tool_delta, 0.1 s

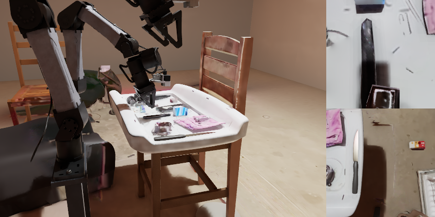R 20 21 681, 46 88 14, 29 0 -96, 92. L -52 280 1025, 32 94 8, 34 -3 -94, 25. Camera 345, 0 28 96, 100 1 0

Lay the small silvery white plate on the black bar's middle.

R500500500 L502490516503500500496
